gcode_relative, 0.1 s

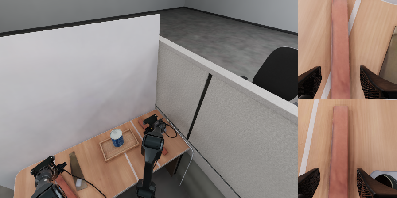R 358 -384 59, 52 4 -86, 7 -100 0, 55. L 358 284 62, 39 15 -91, 38 -93 1, 57. Camera -177 -71 973, 63 -36 -69, -49 -87 0

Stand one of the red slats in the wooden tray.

T2 G91 G1 X0.0 Y0.0 Z0.0 A0.0 B0.0 C0.0 S56.1
